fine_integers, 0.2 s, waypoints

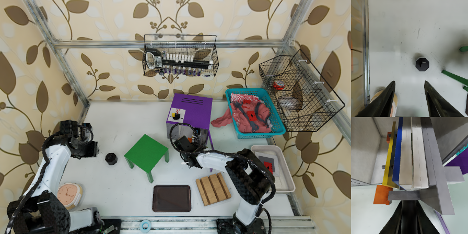R 363 -139 59, 70 -23 -67, -27 -96 5, 20. L 294 361 147, 38 0 -92, 2 -100 1, 55. Camera -123 -40 907, 63 1 -78, 0 -100 -1
36309,-13894,5860,27181,-3463,11938,2001,29387,36063,14693,30774,309,6158,5502

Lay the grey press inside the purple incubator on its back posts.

38195,-11640,6296,27714,-3123,12196,0,29387,36062,14694,30772,308,6163,5578
